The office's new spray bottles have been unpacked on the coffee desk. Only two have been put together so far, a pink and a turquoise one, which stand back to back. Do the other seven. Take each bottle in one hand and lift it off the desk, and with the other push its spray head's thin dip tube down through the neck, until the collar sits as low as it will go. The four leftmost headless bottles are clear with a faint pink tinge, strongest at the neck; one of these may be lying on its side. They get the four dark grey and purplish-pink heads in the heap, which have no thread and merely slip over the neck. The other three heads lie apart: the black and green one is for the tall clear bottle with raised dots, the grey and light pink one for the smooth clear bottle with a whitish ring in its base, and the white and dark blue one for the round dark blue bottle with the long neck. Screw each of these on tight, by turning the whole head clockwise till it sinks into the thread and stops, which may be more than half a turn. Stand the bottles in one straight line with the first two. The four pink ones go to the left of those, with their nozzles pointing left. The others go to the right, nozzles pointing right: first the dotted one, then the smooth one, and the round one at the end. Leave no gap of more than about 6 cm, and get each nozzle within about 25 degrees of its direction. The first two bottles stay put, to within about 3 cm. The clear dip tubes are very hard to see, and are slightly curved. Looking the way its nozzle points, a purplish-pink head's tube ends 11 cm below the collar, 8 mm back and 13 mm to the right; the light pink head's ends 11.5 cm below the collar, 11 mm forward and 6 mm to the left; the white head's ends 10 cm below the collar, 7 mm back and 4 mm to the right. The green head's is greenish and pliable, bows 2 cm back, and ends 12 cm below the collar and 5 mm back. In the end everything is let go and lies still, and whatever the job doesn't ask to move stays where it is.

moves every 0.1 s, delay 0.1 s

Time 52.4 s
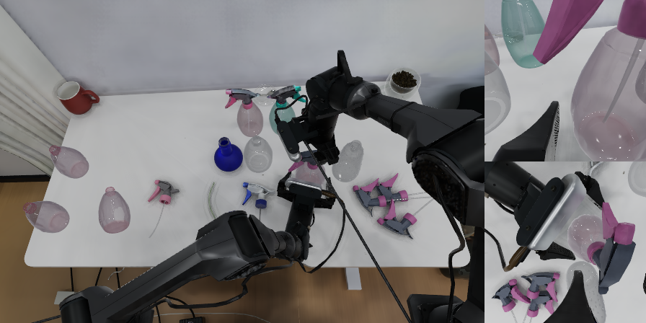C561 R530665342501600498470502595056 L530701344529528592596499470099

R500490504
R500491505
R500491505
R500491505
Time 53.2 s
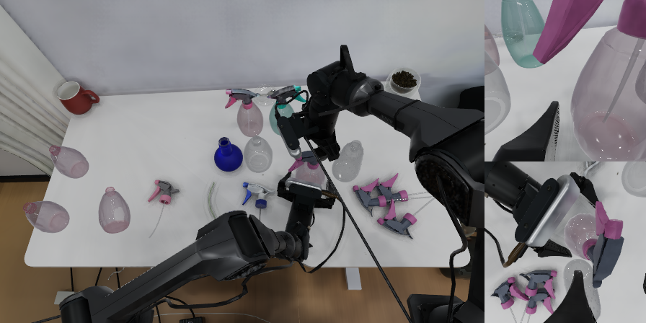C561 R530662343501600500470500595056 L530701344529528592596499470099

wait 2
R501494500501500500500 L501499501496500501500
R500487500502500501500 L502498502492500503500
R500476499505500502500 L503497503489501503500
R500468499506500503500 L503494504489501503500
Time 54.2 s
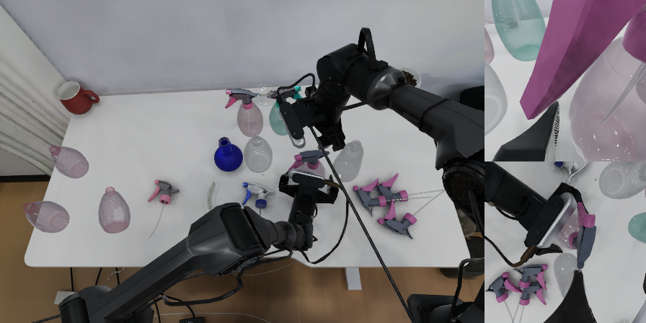C561 R530648344496599509470490595056 L531701346527541587596499471092

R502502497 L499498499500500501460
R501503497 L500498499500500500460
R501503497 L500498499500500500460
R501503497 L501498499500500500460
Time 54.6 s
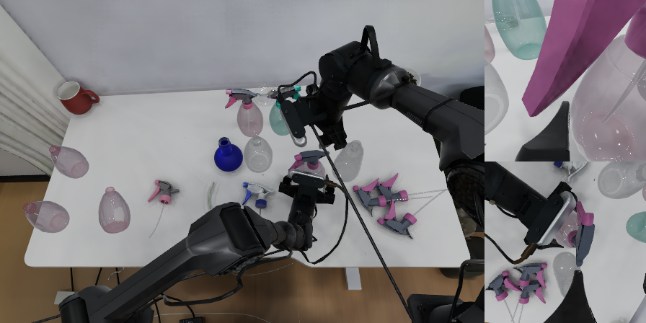C561 R530648344496599509470490595056 L530701346527541587596500471080

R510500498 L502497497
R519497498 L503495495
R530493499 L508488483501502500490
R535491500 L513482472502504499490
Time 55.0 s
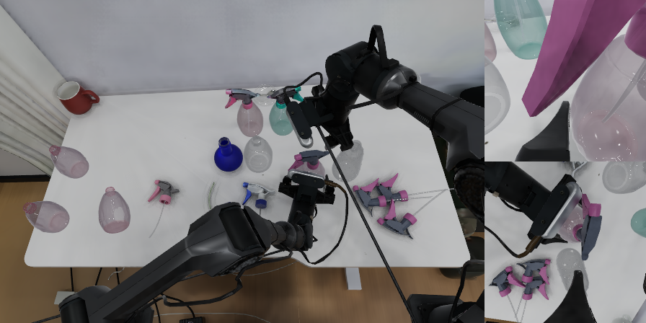C561 R534647343496600508470491595056 L530701345526542587596500471080

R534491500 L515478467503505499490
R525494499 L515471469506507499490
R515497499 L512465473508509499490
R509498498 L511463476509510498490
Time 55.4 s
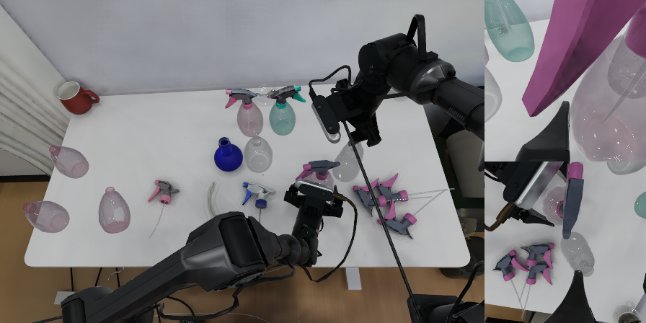C561 R545644343496600509471490595056 L534694334532541586593502464080

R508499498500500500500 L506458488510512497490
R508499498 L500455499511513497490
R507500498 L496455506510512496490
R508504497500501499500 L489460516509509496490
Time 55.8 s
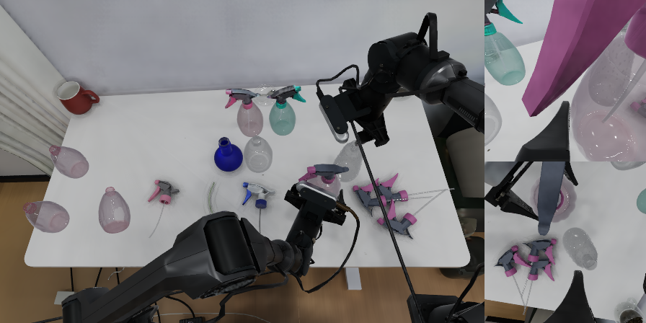C561 R548644342496600509470490595056 L535682330544533584588504452080

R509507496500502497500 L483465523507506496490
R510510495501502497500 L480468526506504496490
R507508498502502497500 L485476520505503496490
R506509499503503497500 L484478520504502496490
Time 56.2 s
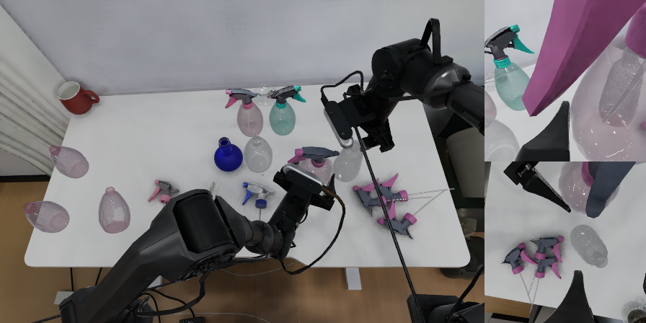C561 R551646339498600507471493595056 L529671337549527583585505447080

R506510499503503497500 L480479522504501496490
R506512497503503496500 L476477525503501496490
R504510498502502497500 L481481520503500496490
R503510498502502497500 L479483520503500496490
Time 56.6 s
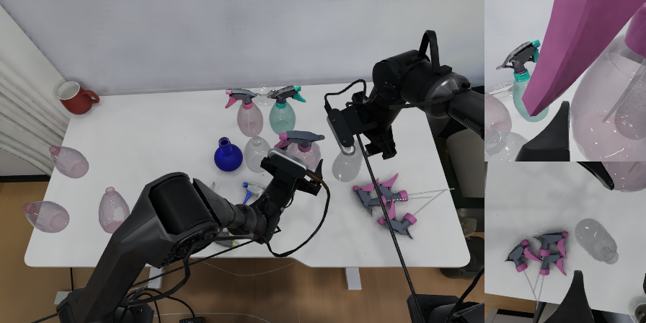C561 R554650337502600508474493596056 L522666345550524583585504447080

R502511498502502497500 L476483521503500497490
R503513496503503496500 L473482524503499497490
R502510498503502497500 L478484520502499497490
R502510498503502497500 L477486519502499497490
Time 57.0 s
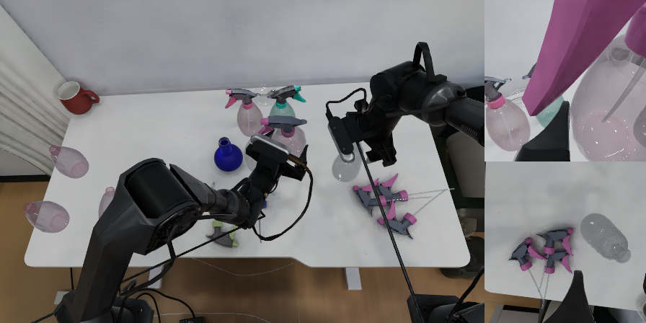C561 R555653335506599508477494597056 L514661352549522584586503449080

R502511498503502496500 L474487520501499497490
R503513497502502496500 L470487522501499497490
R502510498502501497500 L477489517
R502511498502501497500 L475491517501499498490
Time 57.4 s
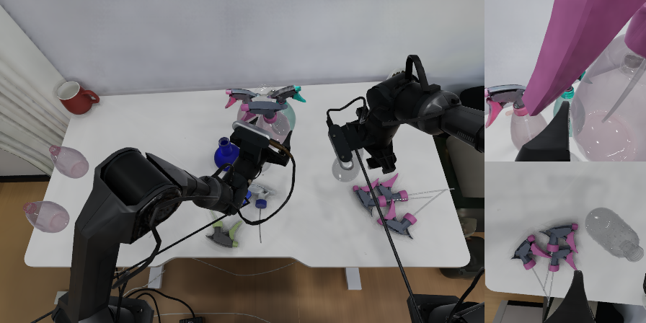C561 R557657334510599509480493598056 L505657359547520586587502451080

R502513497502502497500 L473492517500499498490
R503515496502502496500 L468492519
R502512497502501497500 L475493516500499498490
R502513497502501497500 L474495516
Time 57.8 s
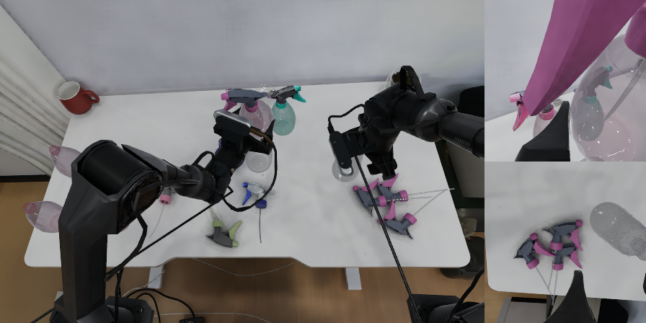C561 R559660332514599510483493598056 L495654365545519587589501454080

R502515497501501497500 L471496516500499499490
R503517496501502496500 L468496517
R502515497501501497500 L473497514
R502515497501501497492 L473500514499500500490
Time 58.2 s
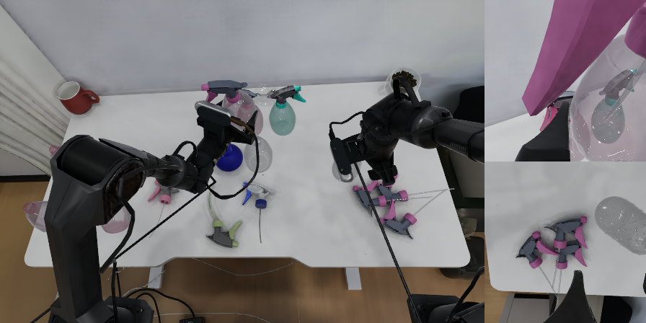C561 R560663330518598510485492599056 L484653371543519588590500456080

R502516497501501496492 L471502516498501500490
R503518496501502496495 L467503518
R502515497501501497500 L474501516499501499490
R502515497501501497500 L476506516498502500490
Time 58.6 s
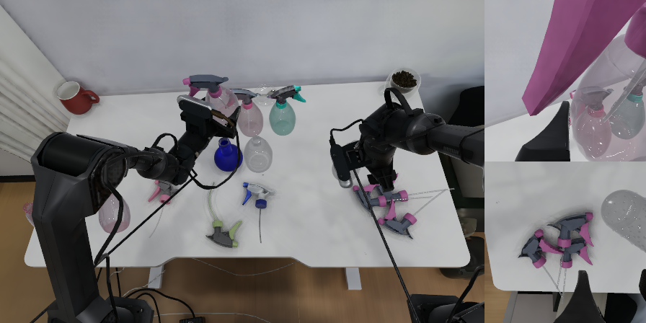C561 R562667329521597510487492599048 L474654376543522588590500456080

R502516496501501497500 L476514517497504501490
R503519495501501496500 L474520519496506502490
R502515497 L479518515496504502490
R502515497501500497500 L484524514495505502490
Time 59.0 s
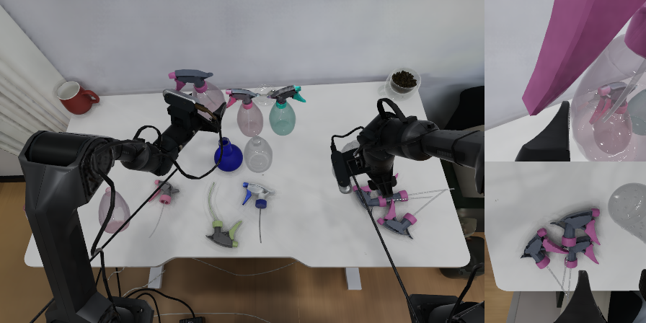C561 R564671327525596511490492599048 L465658382545525586589500454080

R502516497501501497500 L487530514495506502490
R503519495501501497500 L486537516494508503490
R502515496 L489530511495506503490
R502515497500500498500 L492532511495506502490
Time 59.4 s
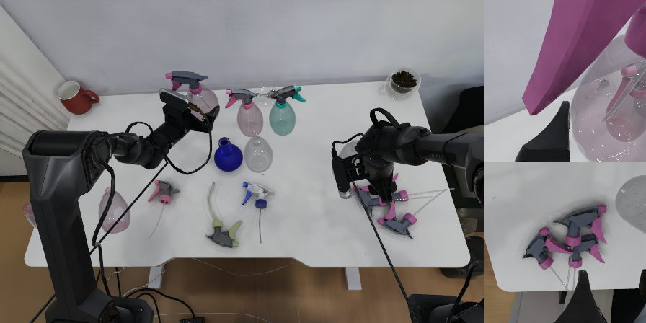C561 R566674326528595511492491599048 L460667387549531582586501449080

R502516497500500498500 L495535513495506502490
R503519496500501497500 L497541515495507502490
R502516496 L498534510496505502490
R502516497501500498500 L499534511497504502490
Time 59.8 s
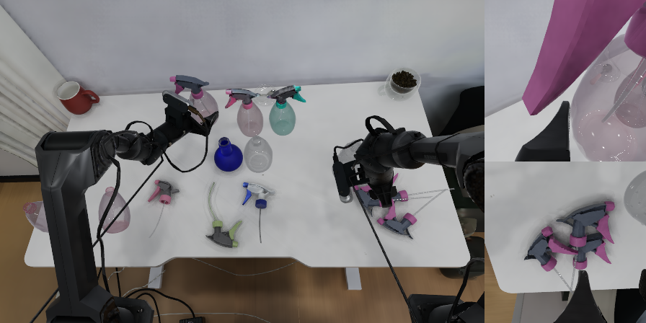C561 R567678325531594510493491599048 L458678390553537577582501443080

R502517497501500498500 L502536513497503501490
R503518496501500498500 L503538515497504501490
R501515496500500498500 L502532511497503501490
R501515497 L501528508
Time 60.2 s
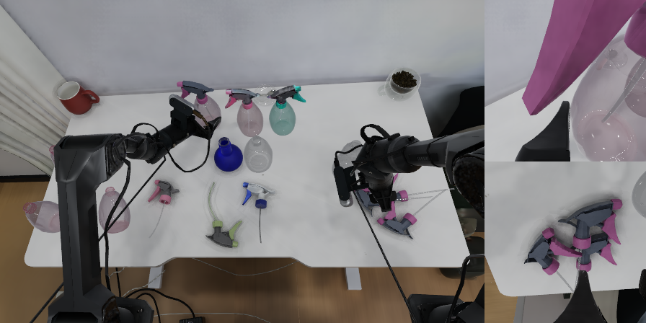C561 R569682324533594511495490599048 L459689394555540573580501440080

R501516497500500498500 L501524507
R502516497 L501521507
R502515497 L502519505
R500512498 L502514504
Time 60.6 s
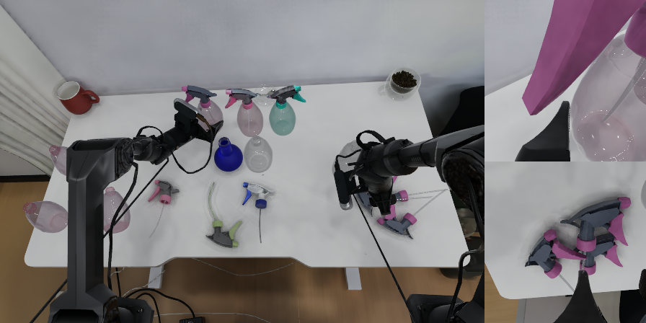C561 R570686324535593511496490599048 L459696396555541573579501439080

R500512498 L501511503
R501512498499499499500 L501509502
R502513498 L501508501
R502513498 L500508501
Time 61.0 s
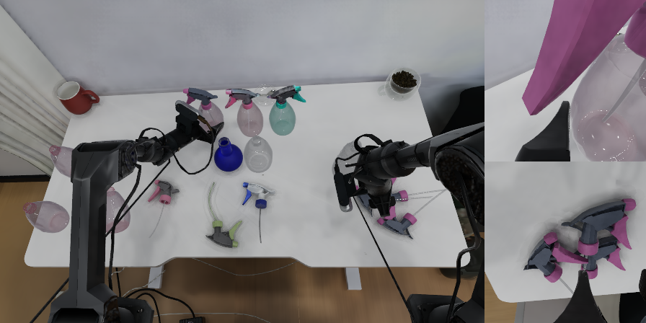C561 R570688323536593511495490599048 L459699397555541573580501439080

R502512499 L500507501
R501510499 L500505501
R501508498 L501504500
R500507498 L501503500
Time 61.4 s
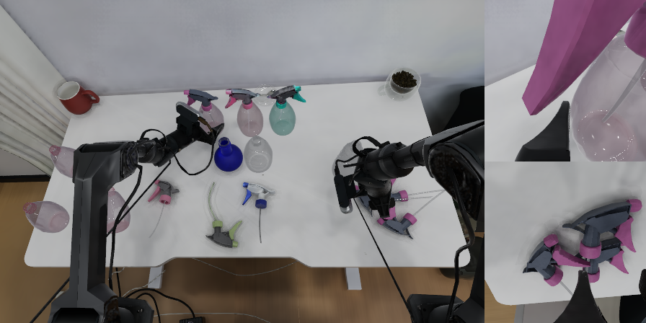C561 R571690324536593511495490599048 L459700397555541573580501439080

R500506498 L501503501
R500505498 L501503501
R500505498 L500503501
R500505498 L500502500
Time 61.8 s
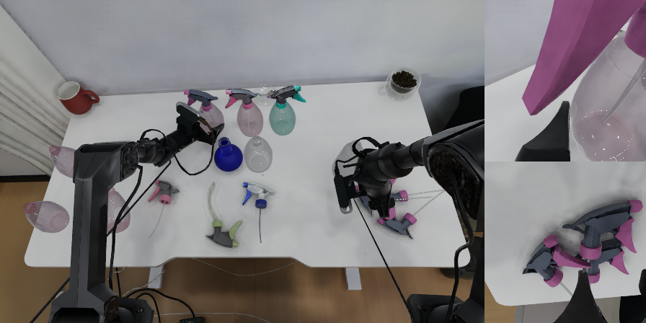C561 R571691324536593511495490599048 L459701397555541573580501439080

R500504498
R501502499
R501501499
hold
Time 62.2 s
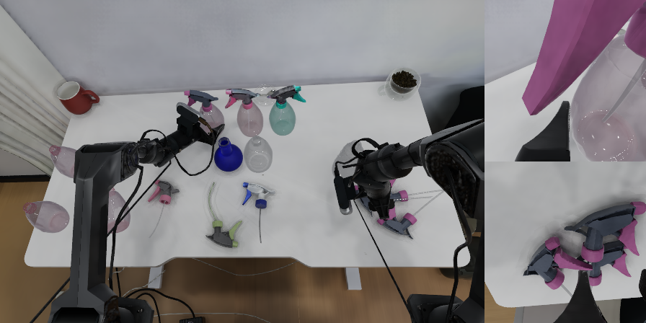C561 R571692323536593511495490599048 L459701397555542572579500439080

hold
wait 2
R500500500501501500500 L501500500500500500514
L500500500500500500514
R499500500 L500500500500500500512
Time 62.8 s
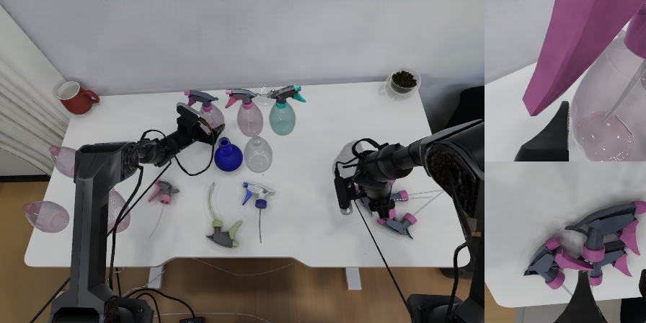C561 R571692323536593511495490599048 L459701397555541572579500439086

R499500499501500499500 L499500499
R498500499 L491495488
R498500499502500498500 L483490477
R498500499 L476484471500499501507
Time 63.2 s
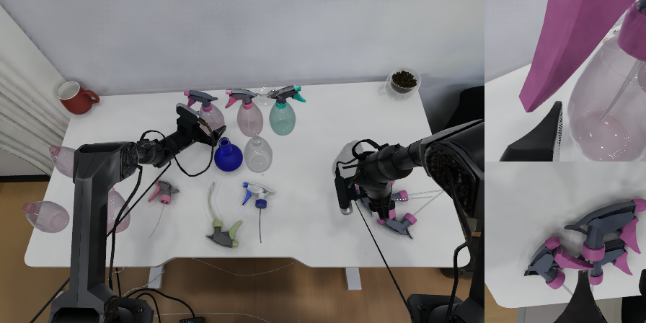C561 R571692323537592512496489599048 L459701395556541572579499439093

R499500498 L472479471501499501507
L474479474501498501500
L471479478501495501500
R500500499501499499500 L468480479501493502500
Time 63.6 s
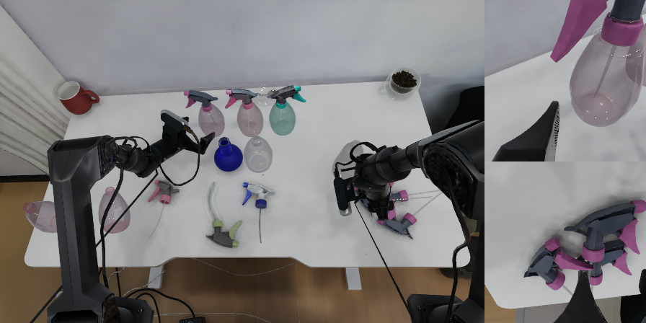C561 R571692323537592513496488599048 L450695386555541573580498440099

R500499499 L464479481501491501500
L472484487501492501500
R500499499501500499500 L470486488501491501500
R500500500 L466487487500489501500
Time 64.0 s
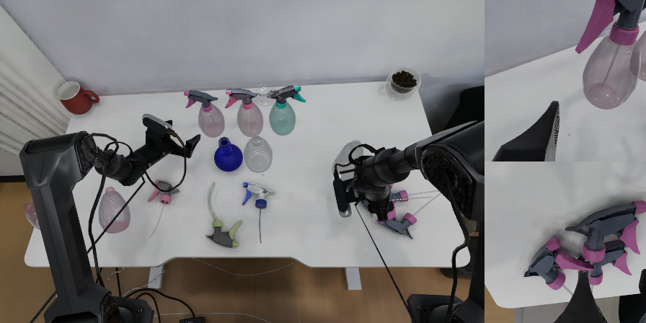C561 R571692322538592514495487599048 L440689381549541577585499447099

R500500500 L461487484500488501500
L467489488500490501500
R500500499501500499500 L466490488500490501500
L464490486500488501500
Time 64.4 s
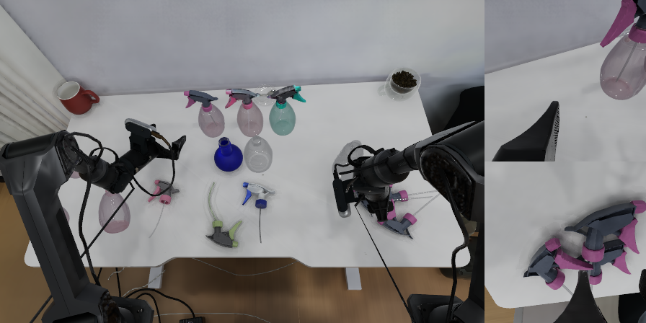C561 R571692322538591514495486599048 L430685377540541582590499456099

L460489483500487501500
L467492487500489501500
R500500499 L466492487500489501500
R499500499501500499500 L463492486500488501500
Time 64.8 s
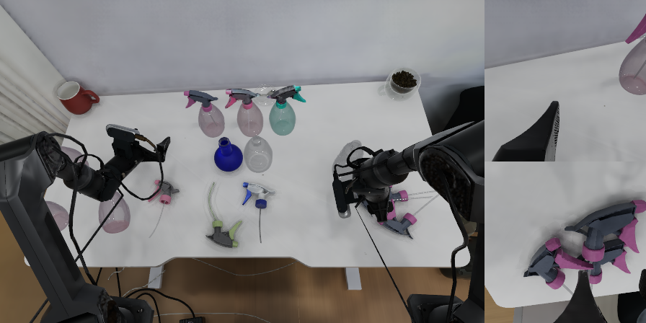C561 R571692322539591515495486599048 L418682373530542586595499468099

L459491484500487501500
L467493487500489501500
L467493487500489501500
L464493486500488501500
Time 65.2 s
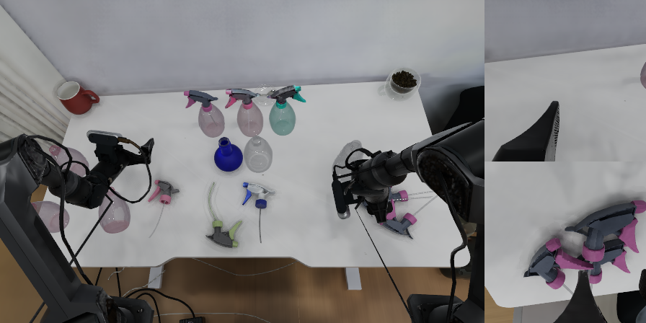C561 R571692322540590516495485599048 L407680370519541589598498480099

R500500499501500499500 L458492484500487501500
L466494487500489501500
L466494486500489501500
L464495485499488501500
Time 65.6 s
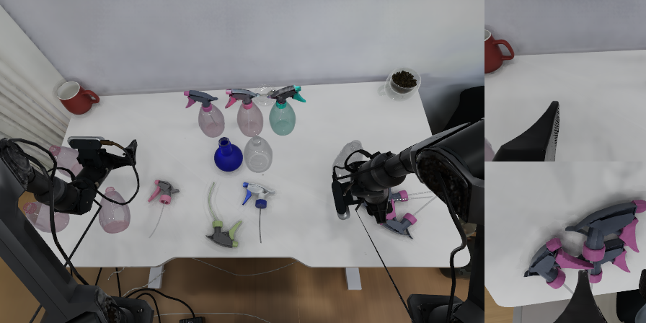C561 R571692322540590516495484599048 L395678366508541591600499492099

R500501499501500499500 L459494484499487501500
R500500499 L466496487499489501500
R499500499 L466498486499488501500
L463499485498487500500
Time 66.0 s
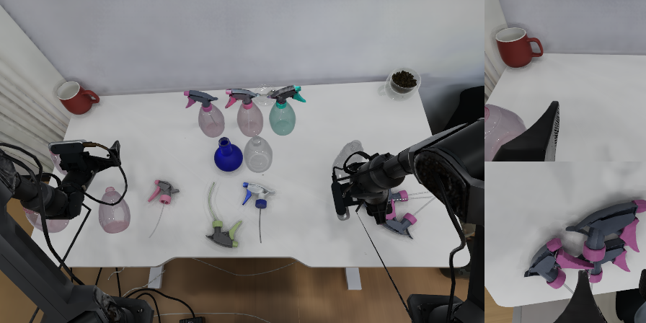C561 R570692322541590517495484599048 L384676363497540592600499504099

R500500500501500500500 L457499483498486500500
L466500486498489500500
R499501500 L465501488498488500500
R499501500501500500500 L463501490499488500500
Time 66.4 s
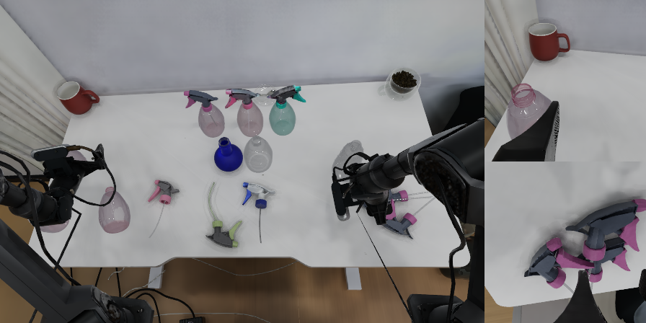C561 R571692322541589518495483598048 L372675359485540590599499516099

L461502490499487500500
L464503489498488500500
L477506491498492499500
L482510494498493499500
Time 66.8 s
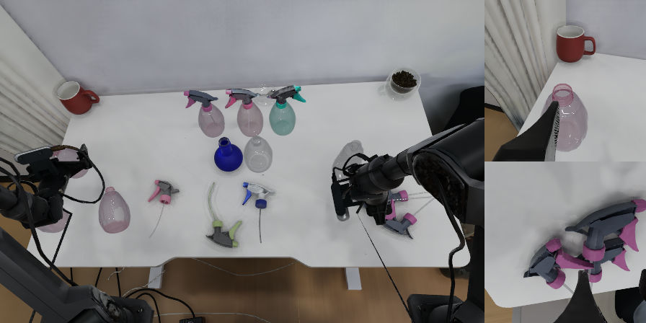C561 R570692322541589518495482598048 L361674358474539588596501528099

R499501499501500499500 L484512496498494499500
L484512497498494499500
L485511496498495499500
L487510496497496499500
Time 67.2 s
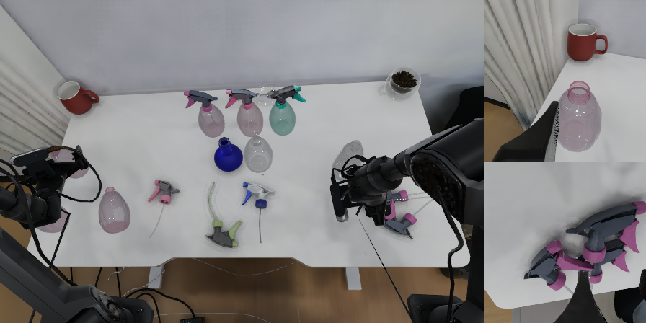C561 R570693321542589519495482598048 L357676357470539587595500532099

L488510496497496499500
L489510496498496499500
L489510496498496499500
L490509496498496499500
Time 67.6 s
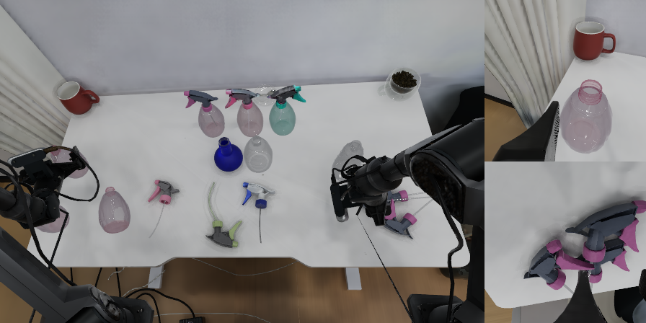C561 R570693321542589519495482598048 L354677358468540586594501534099

L493507496498496499500
L495506496498497499500
L497506496498498499500
L498506497
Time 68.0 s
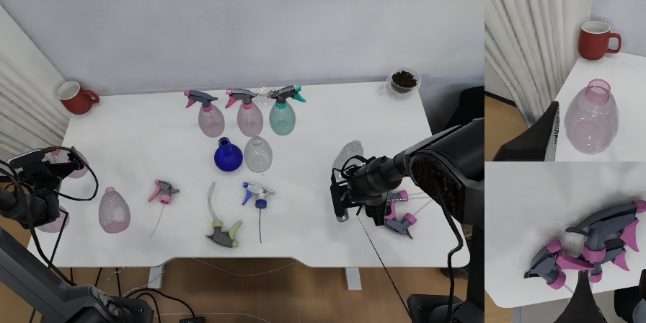C561 R570693321542589519495482598048 L352678357466539586593500536099

L498506497
L498506497
L498505497
L499503498
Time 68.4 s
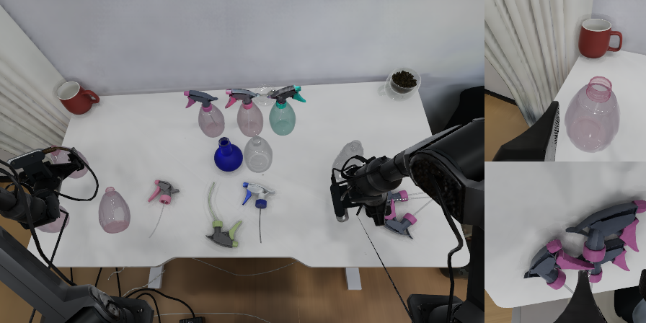C561 R570693321542589519495482598048 L352679357466540585593500537099

L499501499
hold
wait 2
R503507502 L497507503
R506513503 L494514507
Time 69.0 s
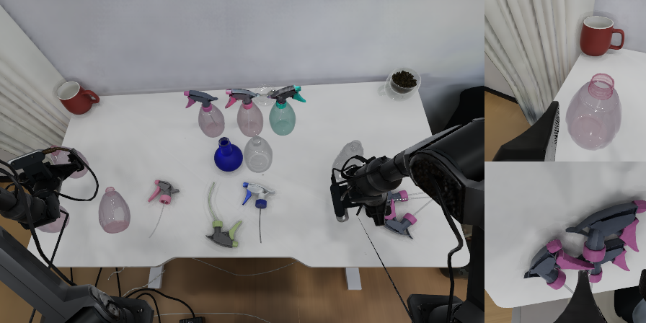C561 R570693321542589519495482598048 L351680357466541584593500538099

R510523506 L492525513
R513530509 L491532517
R509525509 L494526514
R507522511 L496525515
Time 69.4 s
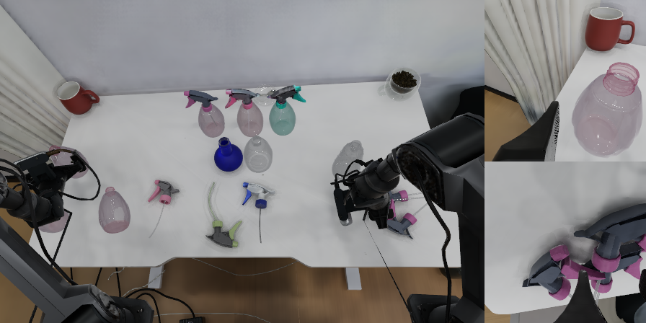C561 R574700321544588518493483598048 L348688360465541584592500539099

R506521512 L497526517
R505518511 L498521516
R504514509 L500516512
R501507507 L502508507
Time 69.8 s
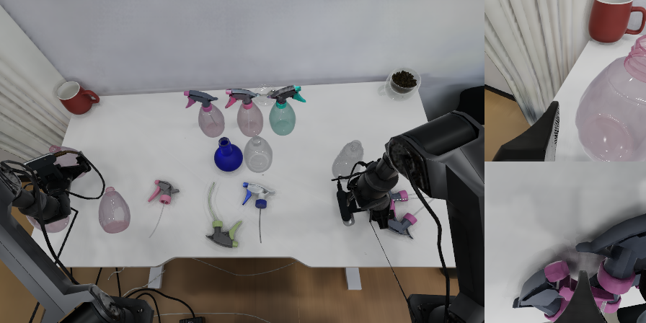C561 R577707323544588518493483598048 L346697364465541584592500539099

R500503505 L503502505
R499501504501501502460 L503500504500501500460
R498501504501501502460 L503499504500501500460
R499501504501501502468 L504499503500501500460
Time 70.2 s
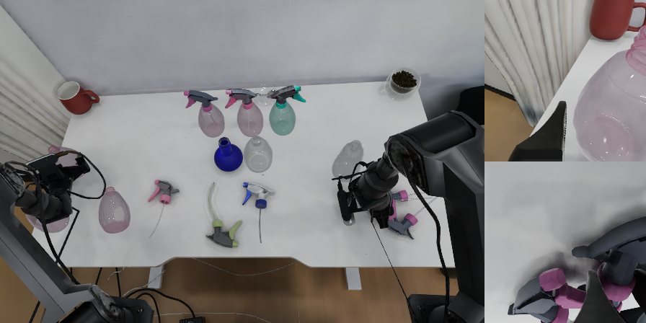C561 R578708324543588519493482598031 L345698365465542584592500539081

R499501503500501502472 L503499503500501500460
R499501503500500502472 L502499502500501500460
R498501503500500501472 L501499501500500500460
R498493502 L502491500
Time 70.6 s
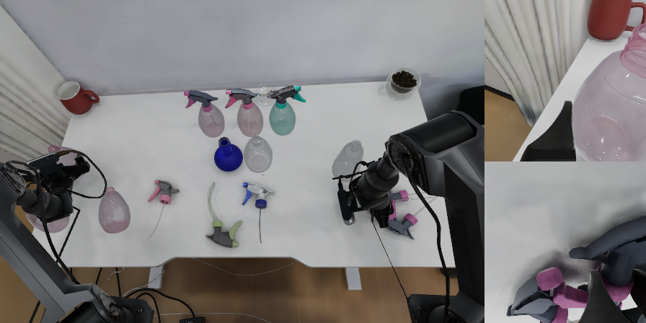C561 R578708324543588519494482598029 L346698365465542584592500538076

R498485501 L503483500
R497466501500500502490 L516473498500506500490
R497449500 L529466496500511499490
R495446499499501503490 L538471495500514498490
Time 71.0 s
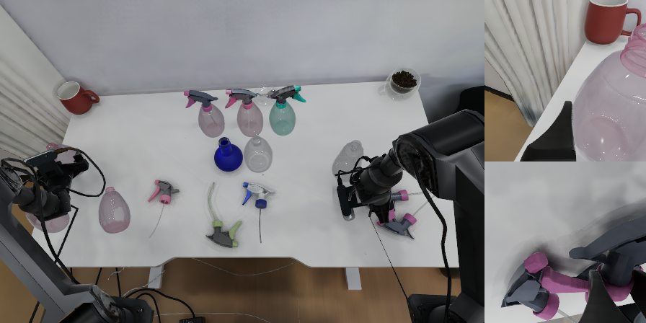C561 R576702326541589521493481598029 L348693365467542584593500536076

R493451497498501504490 L541479495501515498490
R492455497497501505490 L541484495501515498490
R495467496497501503490 L531488496501511499490
R491468499497501505490 L531488497501511499490
